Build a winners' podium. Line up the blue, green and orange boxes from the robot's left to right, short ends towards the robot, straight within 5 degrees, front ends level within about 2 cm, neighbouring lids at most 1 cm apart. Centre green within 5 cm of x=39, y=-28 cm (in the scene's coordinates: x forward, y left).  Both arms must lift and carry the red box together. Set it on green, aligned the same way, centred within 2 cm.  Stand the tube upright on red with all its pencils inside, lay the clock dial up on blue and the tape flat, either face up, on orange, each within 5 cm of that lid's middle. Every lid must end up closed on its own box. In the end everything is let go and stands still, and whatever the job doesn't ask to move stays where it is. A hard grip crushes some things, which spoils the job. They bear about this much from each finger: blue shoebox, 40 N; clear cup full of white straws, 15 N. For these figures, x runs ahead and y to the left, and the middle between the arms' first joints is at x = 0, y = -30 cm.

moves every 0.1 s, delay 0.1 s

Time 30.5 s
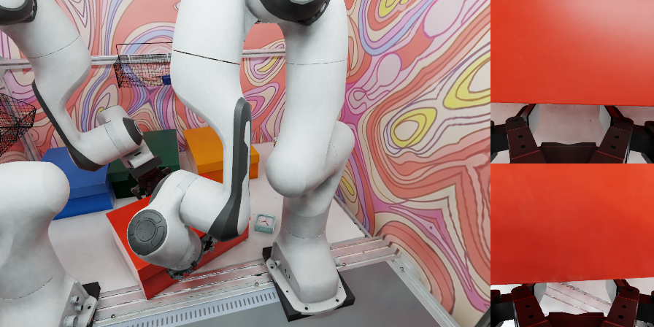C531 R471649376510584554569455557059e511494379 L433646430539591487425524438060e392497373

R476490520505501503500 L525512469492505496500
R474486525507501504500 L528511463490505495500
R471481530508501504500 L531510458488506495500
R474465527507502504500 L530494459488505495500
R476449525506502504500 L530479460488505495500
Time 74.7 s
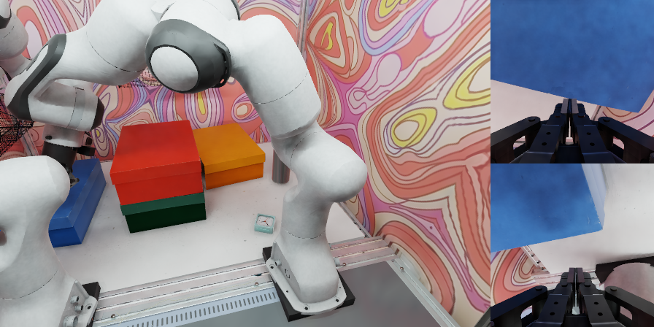C531 R368617392473586456596522483001e481513371 L335622475460592497424465445001e373501378

R473512492502495502499 L493506515500508501499
R477509494502496502499 L495505513500507501499
R481505497502497502499e488515494 L497504511500506501499
R484502498502498502499e490513494 L498503510500506500499
R486500498502498502499 L499503509500505500499
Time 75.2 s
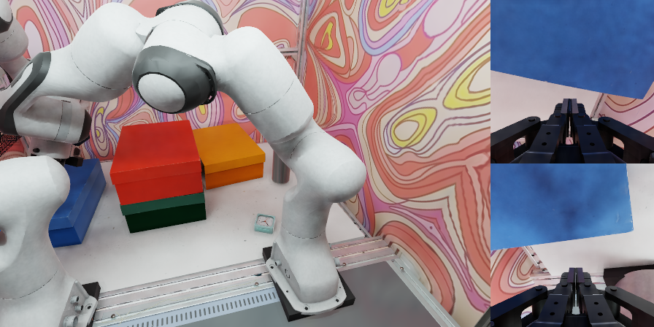C531 R361623388474586456597523488001e475519369 L332623478458591499422463449001e371502380

R488499499502498502499 L499503509500505500499
R488499499 L499503508500505500499
R489499499 L499503508500505500499
R489500499502498501499 L499503508500505500499
R490499500 L499503507500505500499
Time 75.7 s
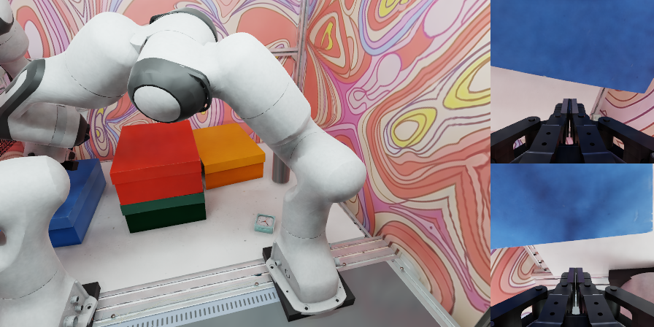C531 R359625386474586455597524490001e473522368 L331624480457590500421462451001e370503381

R492497501 L500502506500504499499
R493495502 L501502505500504499499
R494494503 L502501505500503499499
R495493503 L502501504500503499499
R496493503 L502502504500503499499
